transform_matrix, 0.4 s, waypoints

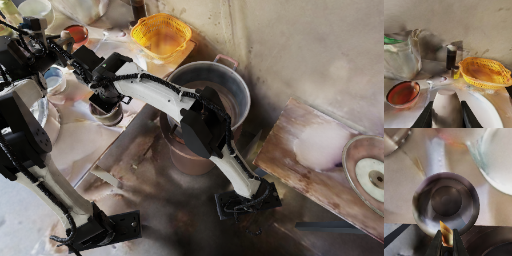R 376 171 126, 28 31 -91, 74 -67 0, 13. L 588 273 208, 82 -56 -11, -56 -83 3, 34. Camera -28 4 727, 40 -13 -91, -20 -98 5
right matrix: 0.610 0.741 0.280 0.376 0.675 -0.671 0.306 0.171 0.414 0.003 -0.910 0.126; gripper: 0.013
left matrix: 0.105 -0.560 0.822 0.588 -0.033 -0.828 -0.560 0.273 0.994 0.031 -0.105 0.208; gripper: 0.034

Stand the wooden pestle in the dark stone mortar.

right matrix: 0.601 0.734 0.316 0.381 0.650 -0.679 0.342 0.183 0.466 0.000 -0.885 0.134; gripper: 0.000
left matrix: 0.111 -0.555 0.824 0.587 -0.034 -0.831 -0.555 0.274 0.993 0.034 -0.111 0.208; gripper: 0.000
